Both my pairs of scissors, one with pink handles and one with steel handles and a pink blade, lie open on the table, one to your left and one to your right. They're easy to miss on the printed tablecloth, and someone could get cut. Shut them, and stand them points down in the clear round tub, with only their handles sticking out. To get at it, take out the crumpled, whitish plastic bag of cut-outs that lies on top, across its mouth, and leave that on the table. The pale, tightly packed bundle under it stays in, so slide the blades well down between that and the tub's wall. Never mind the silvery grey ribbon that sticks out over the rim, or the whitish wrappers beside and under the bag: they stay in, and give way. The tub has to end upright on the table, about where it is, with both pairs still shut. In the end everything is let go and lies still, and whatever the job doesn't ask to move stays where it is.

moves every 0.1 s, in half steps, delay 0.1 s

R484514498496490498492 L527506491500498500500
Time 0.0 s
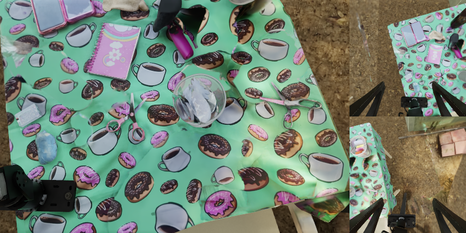C573 R612596320501587550600500499093 L390599324501589546600500499094

R470528495492482495492 L556510480498496498500
R472526495494482495495 L552510479
R466526495495478493485 L553506477500490498489
R464522496499476492486 L553510475500484498489
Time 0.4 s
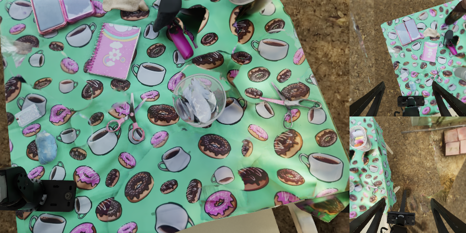C573 R609601320498589545600499506083 L398600322503589545600499496091

R454528493497470490493 L569516473498486498494
R466520495499476492500 L550512479500484498500
R468520497499476492486 L544510480500480498492
R466524496499476490486 L550512479500478498492
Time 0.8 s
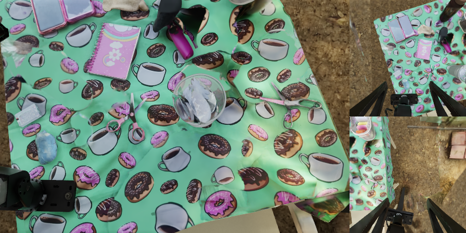C573 R602607319495592540598497519069 L410602317504590544600498496082

R456532493495470489492 L565516475500480498500
R466522495499476492500 L546512481500480498500
R470520495499478492486 L542514480500478500493
R468526495497476492486 L546516481500478500493
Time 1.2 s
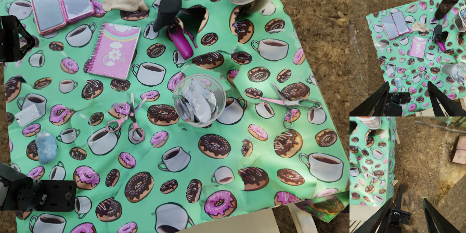C573 R596612318493593535595495532055 L421604314504590543600496499074

R458534494495470491492 L563522474498480502500
R468526495497476494500 L544522482498480502500
R468526497497476494486 L540522484498478502492
R464530498495474493486 L544522480498478502492
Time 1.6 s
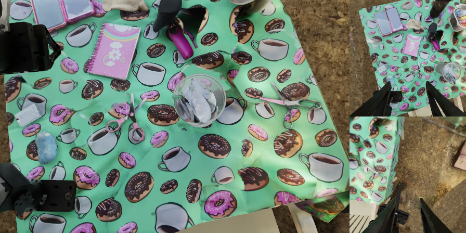C573 R591617317492595531589493544041 L432607310504590543600494502068

R456540495491470491493 L559524476498482504500
R466536496493476493500 L544520482498484504500
R468536497493478493486 L542516484500480502493
R466536496493476493486 L548510483502480500493
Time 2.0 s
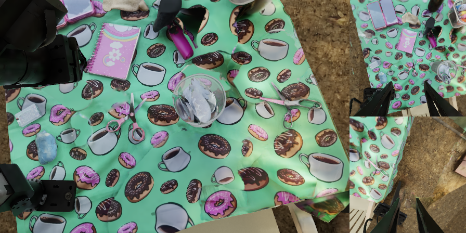C573 R585623316491596526583493556028 L443611306503591540600494506061

R458542496491470491492 L565512479502482500500
R468536497491476493500 L548510485502486502500
R470536497493476493489 L545512489502484502492
R466538496493474493490 L550510487504484500492
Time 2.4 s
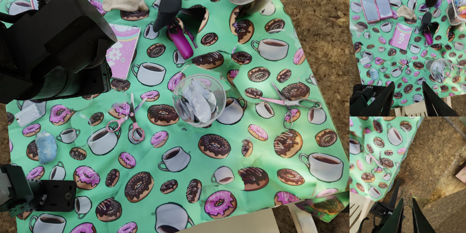C573 R579628315492598520574493566014 L454614302502592539599494510054

R459546492491470491500 L566512485504484500500
R467538493491476493500 L550512487504486502500
R470538495491476491496 L549514491504486500500
R468538495491474491500 L553514489504486500500
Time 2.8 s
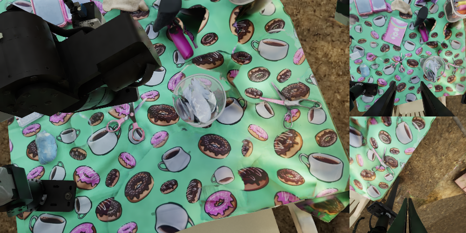C573 R573634315492599515565494576002 L464618299501592538599493514048

R461548492489470491500 L568516487504486498500
R471540491491476493500 L553516489504488502500
R473540491491476493500 L549520491504488502500
R471540491491474493500 L553522491504488500500
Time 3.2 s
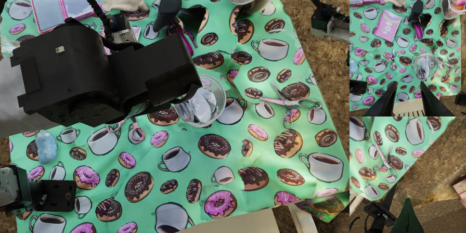C573 R568641314494599509555495584000 L475621296502593538598491517048

R463550490489468491500 L566526489504488500500
R473542489489474493500 L551524491504490502500
R477544490489476493500 L540530498504490502500
R481542490491478493500 L530530505504490502500
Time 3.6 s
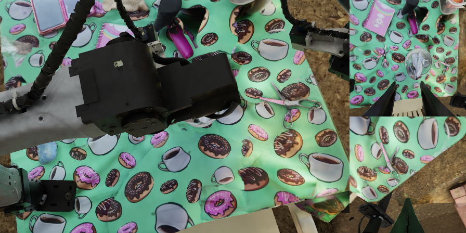C573 R563647314497600504543497590000 L486626294501593537597490521048

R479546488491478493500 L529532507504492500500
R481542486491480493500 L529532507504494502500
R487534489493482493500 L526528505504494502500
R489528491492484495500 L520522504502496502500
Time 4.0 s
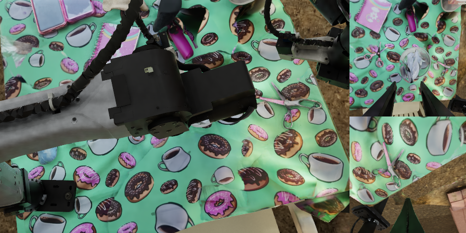C573 R559653314498600502535499594000 L491631294501593537597489524048

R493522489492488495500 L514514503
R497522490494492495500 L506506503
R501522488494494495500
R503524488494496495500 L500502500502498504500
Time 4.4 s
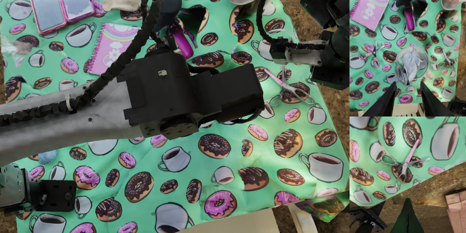C573 R558656314499600501531500595000 L493634295502593537596488525048

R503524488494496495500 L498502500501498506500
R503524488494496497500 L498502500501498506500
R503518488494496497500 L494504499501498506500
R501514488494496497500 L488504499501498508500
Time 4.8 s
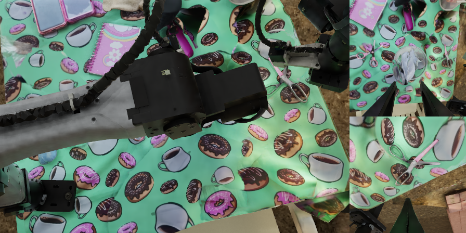C573 R558658314499600501530500595000 L494634295502593537596488525048

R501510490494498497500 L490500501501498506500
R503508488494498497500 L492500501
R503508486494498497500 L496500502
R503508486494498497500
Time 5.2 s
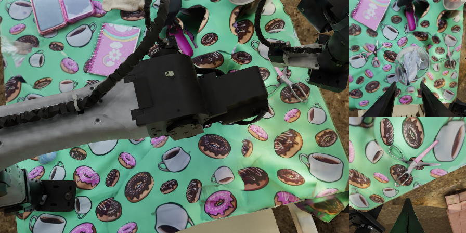C573 R558659314499600501530499595000 L493634294499593537596490526048

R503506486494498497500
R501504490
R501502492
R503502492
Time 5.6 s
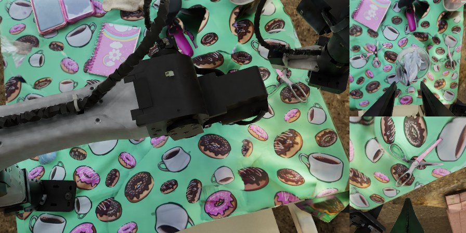C573 R558660313500600500529500596000 L493634295499593538596491526048

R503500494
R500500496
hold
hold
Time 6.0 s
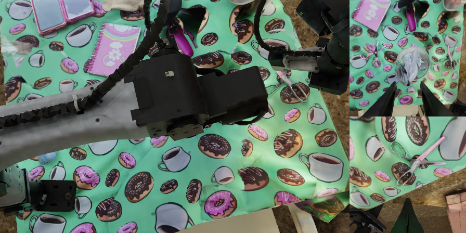C573 R558660312501600499529501596000 L493634295499593538596491526048

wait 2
R496498500500490498514 L502514504
R494496499502480496507 L503528508500502498500
R490494501505466492510 L503546514
R489492505507456491500 L504552519
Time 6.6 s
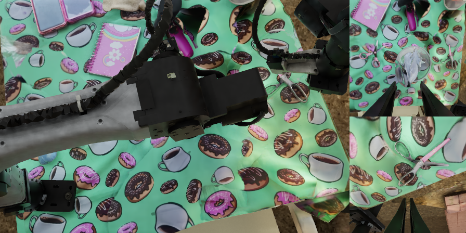C573 R558660311501600498523502597009 L493637294498593538596491526048

R491490509509450489512 L508544521501502494500
R490488515511448489508 L509538525501502492500
R488484517511448489512 L509528525501500492500
R488484519511446489508 L508520521501500494500
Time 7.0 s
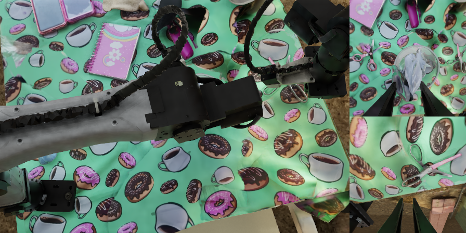C573 R556660310505600500500500600022 L492645296498593538596492525048

R488484519511446489512 L509510515499502494500
R488484517511446489508 L503508512
R488484517511446489512 L499508510
R488484517513446489509 L499506508
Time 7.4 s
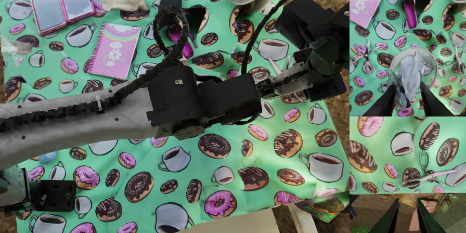C573 R554659310509600504473499596037 L494646297500592538596490525048

R486484519513446489512 L497506506498500500495
R486484521513444489508 L497506506498500500495
R484484520515444491512 L498506504498500500493
R482482522515444491509 L498504502498500500493
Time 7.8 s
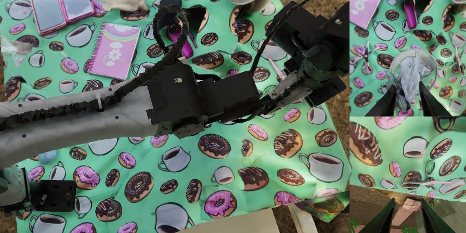C573 R552659309512599508448499585052 L494646298500592538596490525043

R482482522515446491510 L500502498498500498493
R484482520515446491506 L502500496498500498493
R484482520515446491500 L502498498498500498493
R484482518515446491500 L502496498500500498493
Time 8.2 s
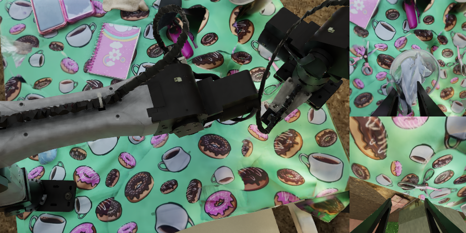C573 R549659310513598514427500568063 L493647298500593538596490525033

R484482516515444491500 L502496500500500498493
R486482517515444491500 L500496500500500498493
R486484517515444493500 L500496500500500500493
R486484517517446494500 L500496500500500500493
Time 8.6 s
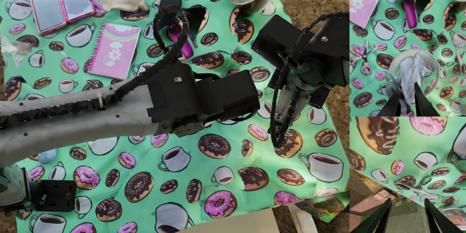C573 R547659310513597519411503545063 L494647298501593537596489525022

R488488517514460497500 L498496500500500500493
R492492517514476499500 L498496500500500500493
R494492519512488501500 L498496500500500500494
R496492518512496501500 L498496500500500500495
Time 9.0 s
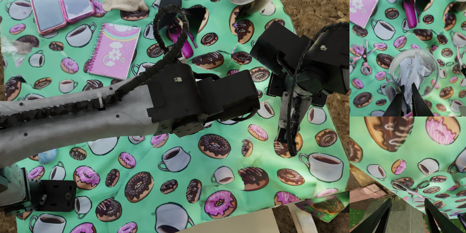C573 R546660310511597523404504527063 L494647298501593537596489525013

R498488516512498503500 L498496500500500500495
R501488514510500501500 L500496500500500500495
R501488514510500501500 L498496500500500500495
R499484514510500501500 L500496500500500500495
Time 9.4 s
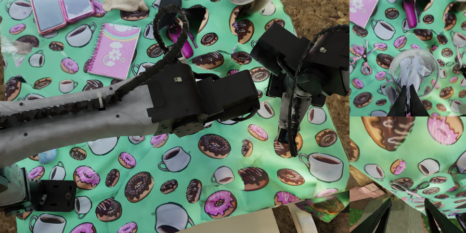C573 R545661310510597524404504526063 L494647298500593537596489525007

R499484514510500503500 L500496500500500500495
R499486512508500503500 L500496500500500500506
R499486510506500503500 L502496500
R501492506 L502496500
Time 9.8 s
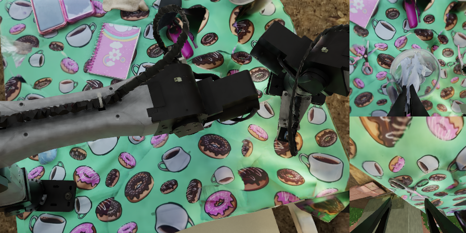C573 R545660311510596526403503526063 L493647298500593537596490525006

R502496504 L504496500
L504496500
L502496500
L502500500
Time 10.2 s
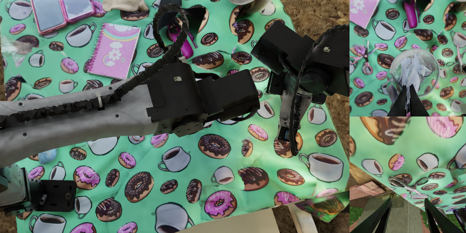C573 R545659311510596527403503526063 L493647298500593537596490525006

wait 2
R498504500 L500478500
R500510502 L500458502
R500514502502500500500 L489436513500506500500
R502518500 L476428522500510502500
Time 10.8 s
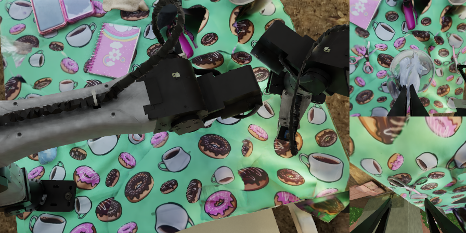C573 R545659312509596528403502526063 L494642298502593538596488525006

R504520500 L461426530500516504500
R504516500 L468446521500514504500
R502518500 L461462528500524504500
R504524498 L454478537497534506500
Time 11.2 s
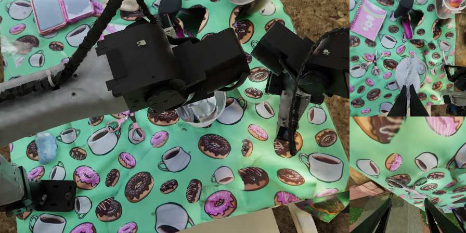C573 R544660312508595529403500525063 L490631303505592538597486520006

R506526499 L451486545497536506500
R506528499 L450502555500540504500
R506528499499500494500 L456518554500546502500
R506530499499502494500 L463528550500546502500
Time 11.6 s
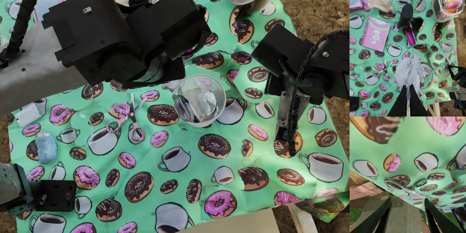C573 R544661312507595530403500525063 L480627311508593536599489507006

R508532497497502494500 L470540553502548500500
R508534497497502494500 L479548552502550496500
R509534495495502493500 L483552547502548496500
R507532495495500493500 L489558547503548494500
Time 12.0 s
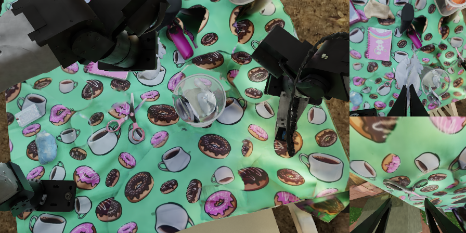C573 R544662313508595531403499525063 L470633319511594532599492488006

R507530495495500493500 L495564544505550492500
R507528495495500493500 L498566538505548490500
R509528495495500493500 L502572534507542491500
R509526495495500493500 L511574531507536489500
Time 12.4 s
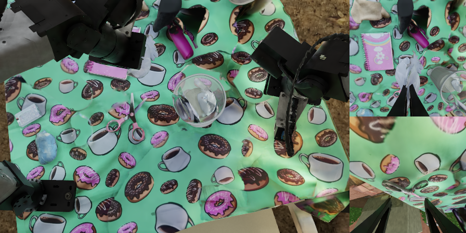C573 R544663313507595531403499525063 L464643325517595527595492470006

R509526493495500493500 L513578529507532491500
R507522495497500494500 L515562526507524491500
R504512496 L516564522507518493500
L516564516505512494500
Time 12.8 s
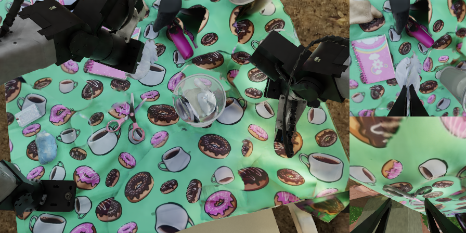C573 R545666312510595529403503525063 L462652328522594526590491458006

L515566514503508494500
L513560511500504496500
R500504500 L511554511
R500508500 L511546509
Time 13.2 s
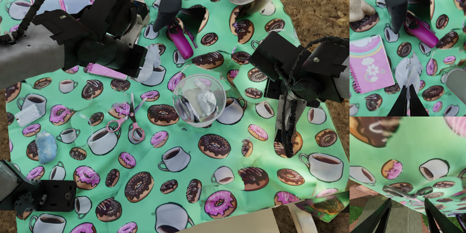C573 R545666312510595529403503525063 L463659329523594526589490455006

R500512498 L507544507
R500516498 L506538505
R500518500 L506532503
R500512502 L506528503
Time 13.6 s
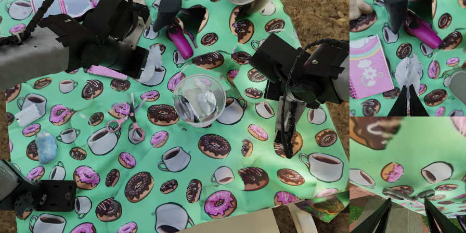C573 R546668312511595529403503525063 L463661329524593527589490455006

R498510502 L506528501500502498540
R498510502 L504528498498502498540
R498510500 L504530498498502498540
R500508500 L504524498498500500520
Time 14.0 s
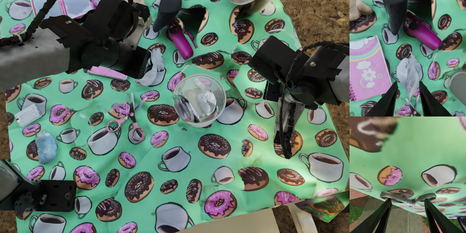C573 R546670312510595530403503525063 L463662330525593527588490455048

R500506498498502500495 L504514500500500500511
R500504498498502500495 L504502502
R500504498498500500493
R500504496498500500493
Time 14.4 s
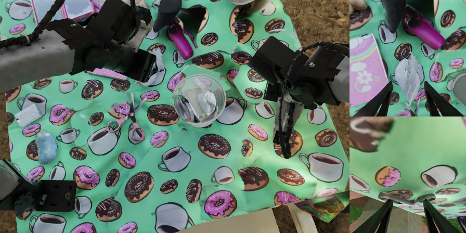C573 R545670313510595530403502525058 L464665330525593527588489454063

R500504496498500500493
R502504496498500500493
R502504496496500500493
R503504494496500500493
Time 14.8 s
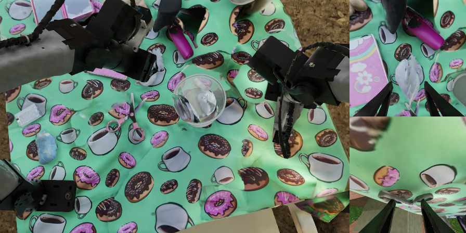C573 R545670313510595530403502525048 L464665330525593527588489454063

R503504494496500500493
R505504494498500498493
R505504494498500498493
R505502494498500498493
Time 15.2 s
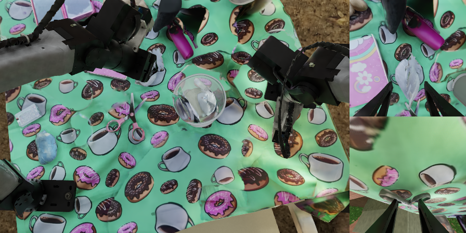C573 R545670313509595531403501525039 L464665330525593527588489454063

R505502494496500498493
R505502494496500498493
R505502494496500498493
R505502494498500498493
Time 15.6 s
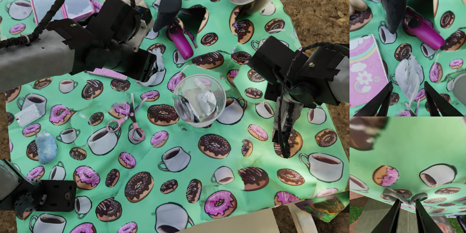C573 R545670313510595531403502525029 L464665330525593527588489454063

R505502494498500498493
R505502494498500498493
R504502496498500498493
R504502496498500498493
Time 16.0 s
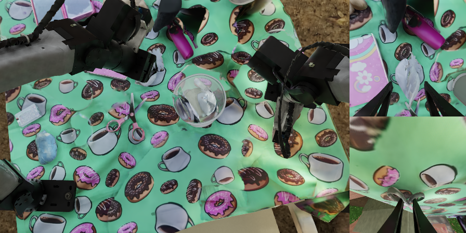C573 R545670313510595531403502525020 L464665330525593527588489454063

R502502496498500500493
R502502496498500500495
R502502496498500500506
R502502496
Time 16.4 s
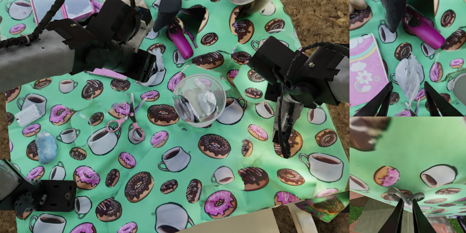C573 R545670313510595530403502525019 L464665330525593527588489454063

R502502496
R502502496
R502502496
R502502496
R502502496
R502502496
R502502496
R500478496493506505500 L496472496500504500500
R500454496489510511500 L493444491500506500500
R497438494482520522500 L488428485500520504500
R486422501482526534500 L488416485501534506500
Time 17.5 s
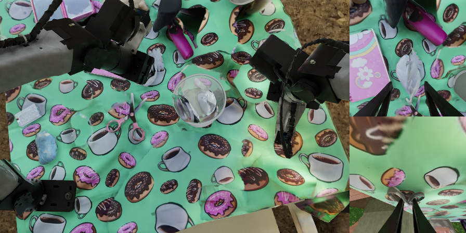C573 R547670311512596524404505528019 L462663328523594524588490454063

R471410511485532545500 L484426480501546508500
R462404516489534549500 L475444473499550512500
R458404520491534551500 L469460465498554516495
R456406518491534551500 L469462465498556516495
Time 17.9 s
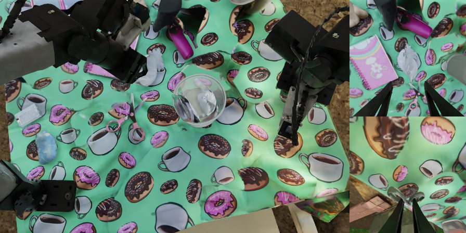C573 R548663308501600508410498543019 L459655325523595520578494438063

R456408518491534551500 L469462465499556514493
R452406517491534551500 L469464467499556512493
R452404519491534551500 L469468465499556510493
R450402519492534554500 L469472465499556510493
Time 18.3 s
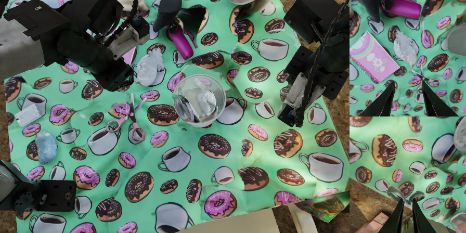C573 R546656307485599496420490559019 L454652319518598512561499420053

R448402519492536554500 L468478462499556510493
R448400517492536554500 L466484460499556512493
R444400518492536554500 L464492458497556514493
R444398520492536554500 L460500456497556514493
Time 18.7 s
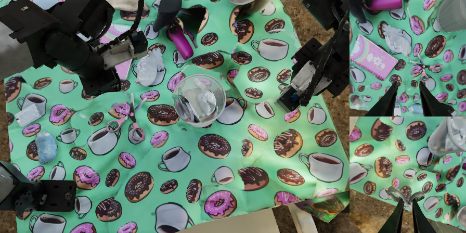C573 R543649305467593488435487575019 L450649314515599508538502408043

R444398520494536554500 L460506456496556516493
R442396520494536554500 L458508455496556516493
R442398520494536556500 L462512462498556516493
R442402518494536556500 L464516462498556516493
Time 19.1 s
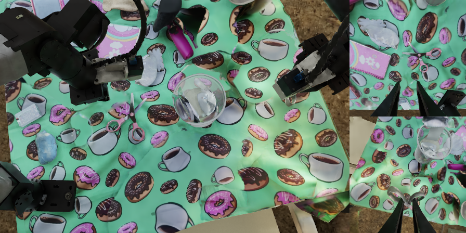C573 R538641303449585484452487587019 L445651308509600503514501401033

R442408516492536554500 L467526466498556518493
R440406518494536554500 L471534469498558518493
R436404519494536556500 L480534480499542512493
R434404519496536556500 L489530493501528506493
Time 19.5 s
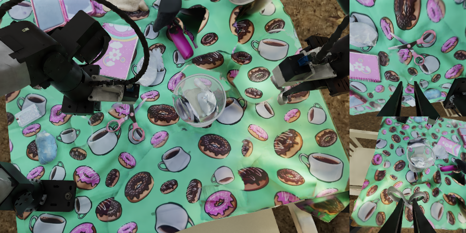C573 R534635301433573485472494596019 L439656303501600499489499401023

R431402521496536558500 L500522504504516502493
R427398521498536558500 L503518506502510500493
R423396522498536560500 L504512504502506500494
R423392524500536560500 L502510502500506500495
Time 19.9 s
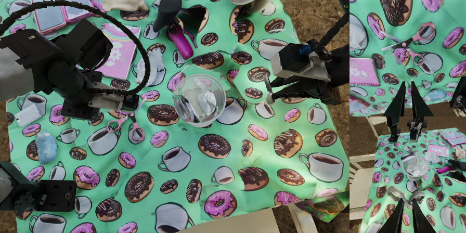C573 R528633299421561491492504600019 L439659302500600500482500402013

R421392526500536560500 L500506500500504500495
R425390528502536561500 L500504498500504502495
R438390534511530553500 L500504498
R446392541515528548500 L498504498
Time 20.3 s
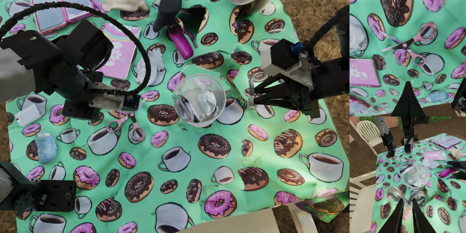C573 R520632297412548498507518598019 L439660303500600500482500402000

R451392541522524544500
R454400537522520540500
R458408534522518538500
R460412532520518536500
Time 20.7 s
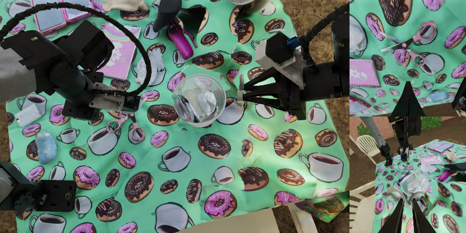C573 R515630298409541505515522596019 L439660303499600500481500402000

R463418530521516534500
R463418530521516534500
R467416531523514533500
R473416527523512531500
